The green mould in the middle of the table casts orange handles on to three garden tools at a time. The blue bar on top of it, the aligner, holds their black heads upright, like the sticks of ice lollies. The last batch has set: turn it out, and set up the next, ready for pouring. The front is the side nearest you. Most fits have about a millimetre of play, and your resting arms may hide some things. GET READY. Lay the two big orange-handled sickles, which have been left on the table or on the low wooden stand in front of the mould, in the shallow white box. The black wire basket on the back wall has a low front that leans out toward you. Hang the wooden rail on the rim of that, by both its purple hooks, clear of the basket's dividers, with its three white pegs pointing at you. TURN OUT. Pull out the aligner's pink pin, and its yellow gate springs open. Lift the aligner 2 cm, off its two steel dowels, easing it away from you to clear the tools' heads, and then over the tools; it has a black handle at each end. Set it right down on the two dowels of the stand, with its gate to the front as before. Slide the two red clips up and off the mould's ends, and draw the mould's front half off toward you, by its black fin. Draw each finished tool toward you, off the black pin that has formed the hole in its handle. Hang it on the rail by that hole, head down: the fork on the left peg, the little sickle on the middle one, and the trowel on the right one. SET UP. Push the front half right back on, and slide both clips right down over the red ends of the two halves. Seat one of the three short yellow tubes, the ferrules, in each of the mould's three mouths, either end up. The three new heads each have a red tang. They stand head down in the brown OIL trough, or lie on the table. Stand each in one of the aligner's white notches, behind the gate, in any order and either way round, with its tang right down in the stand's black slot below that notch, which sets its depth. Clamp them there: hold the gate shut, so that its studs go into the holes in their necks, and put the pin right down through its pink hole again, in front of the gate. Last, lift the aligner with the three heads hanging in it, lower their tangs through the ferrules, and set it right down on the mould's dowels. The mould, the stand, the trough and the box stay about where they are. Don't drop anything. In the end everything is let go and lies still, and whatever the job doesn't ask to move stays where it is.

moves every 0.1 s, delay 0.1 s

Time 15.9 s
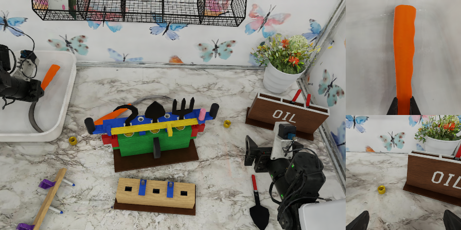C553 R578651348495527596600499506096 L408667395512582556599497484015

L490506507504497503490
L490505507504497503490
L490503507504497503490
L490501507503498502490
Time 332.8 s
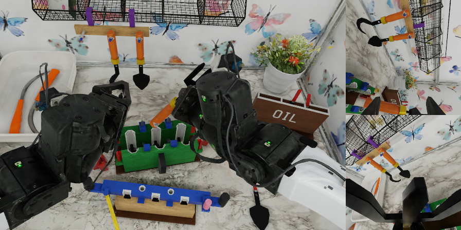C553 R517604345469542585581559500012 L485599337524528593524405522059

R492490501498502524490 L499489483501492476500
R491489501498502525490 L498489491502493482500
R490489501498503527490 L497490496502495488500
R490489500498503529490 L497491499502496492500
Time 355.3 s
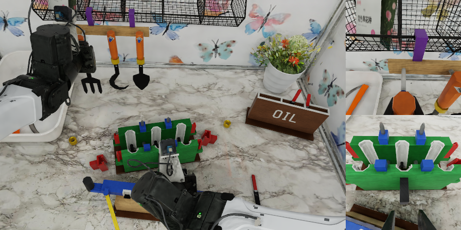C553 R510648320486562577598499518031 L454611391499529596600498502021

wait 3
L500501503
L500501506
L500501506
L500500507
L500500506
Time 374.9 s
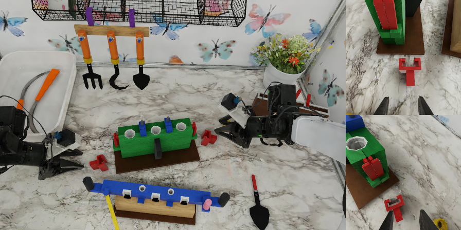C553 R548656359431562537542493590035 L454664333576561521522506403038

R497512476493483506500 L504500494494501495500
R498510477492486506500 L505501494494501495500
R501511482492487506500 L505501494493501495500
R502512482491489506500 L505501494493501495500
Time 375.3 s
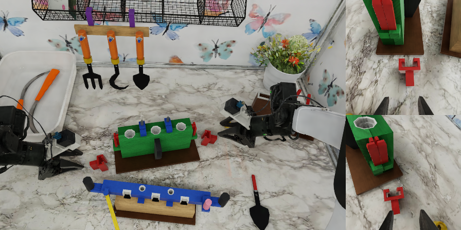C553 R550659359426561528528490596035 L454663333576561521521506402038

R501511480490491506500 L504501494493501495500
R498508479490492506500 L505501494493501496500
R497507480490493507500 L505502494494501496500
R498507481489493507500 L505502494494501495500
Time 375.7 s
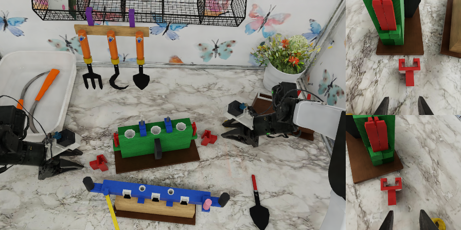C553 R553663360425562522520489597035 L454663333576561520521506402038

R498507481489494507500 L504502494493501495500
R496504480489496507500 L504502494493501496500
R493502478489497507500 L504502494494501496500
R492500479489498507500 L505502494494501496500
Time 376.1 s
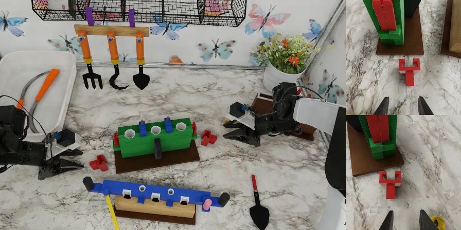C553 R554664360424563519516489598035 L454663333576561520521506402038

R492500480489499507500 L504502494493501495500
R492500481489499508500 L504502494493501495500
R492500482489499508500 L504502494493501496500
R492500482489500508500 L505502494493501496500
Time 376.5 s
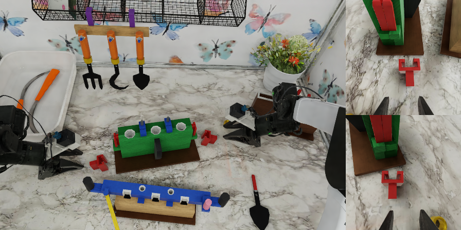C553 R554664360424562518514489598035 L454663333576561520521506402038

R492500482489500507500 L504502494493501495500
R492500481489500507500 L504503494493500495500
R493500481489500507500 L504503494493500496500
R493500481489500507500 L505503493493501496500
R493500481489500507500 L504503493493501496500
R493500482489500507500 L504503494493500495500
R492500481488500507500 L504503494493500495500
R493501483489500506500 L504503494493500496500
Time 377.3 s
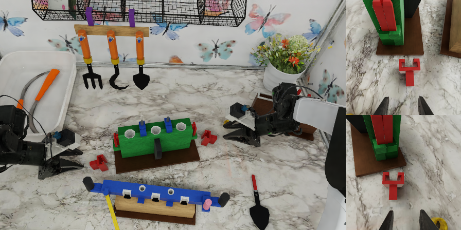C553 R554664359423562517514490598035 L454663333576561520521506402038

R494501484490500506500 L505503493493501496500
R494501484490500505500 L504503493493501496500
R494502485490500505500 L504503494493500495500
R495502485490500505500 L504503494493500495500
R495502485491500505500 L504503494493501496500
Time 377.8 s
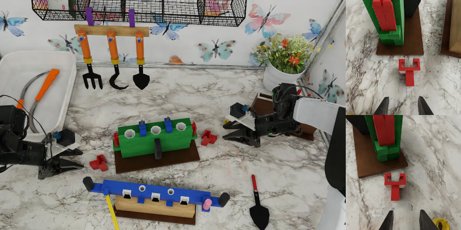C553 R554664359423561517514491599035 L454663333576561520521506402038

R495501485491500505500 L505503493493501496500
R495501486491500505500 L504503494493500495500
R495502486491500505500 L504503494493500496500
R495502486491500505500 L504503494493500496500
R495502486491500505500 L505503493493501496500
R496502486490498505500 L504503492494498496500
R497502487490496505500 L504503491494496496500
R497502489491496504500 L504504490493496496500
R498500489493497503500 L504500492494497496500
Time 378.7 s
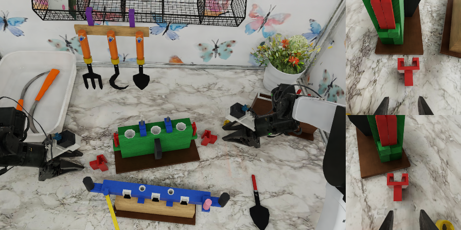C553 R553665358422561513512494599035 L454664332576561521522505403038

R497499488494498503500 L504498496495498496500
R497499489494499503500 L504499495495499497500
R497499490494500503500 L504500493495500497500
R497499491494500503500 L504500492494500497500
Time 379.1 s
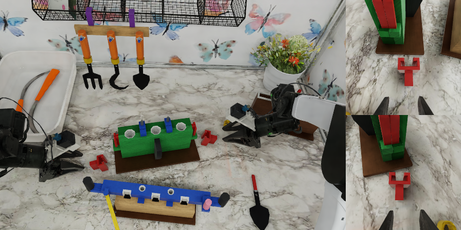C553 R553665358421561511511495599035 L454664332576561522524505403038

R497499491494500503500 L504500492494500497500
R497499491494500503500 L504500492494500497500
R497499491495500503500 L504500492494500497500
R497499492495500503500 L504500492494500497500
R498499493495500502500 L504500493495500497500
R498499493496500502500 L503499494496500497500
